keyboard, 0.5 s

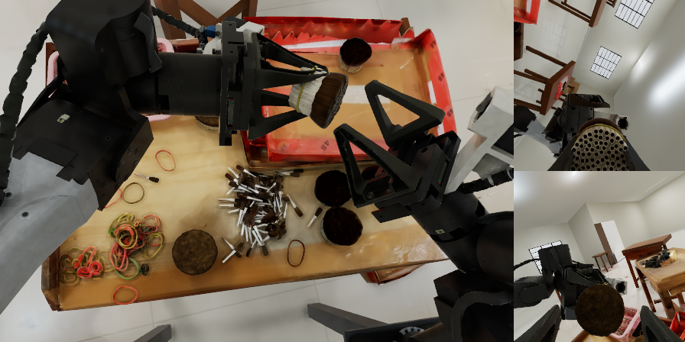R 116 301 146, -70 -31 64, 54 36 76, 76. L 71 313 175, 100 7 2, 5 -91 42, 39. Camera 655, 6 96 28, 100 -6 0

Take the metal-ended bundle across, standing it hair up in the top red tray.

R> a22 f3 w13 k1 x3 L> x39
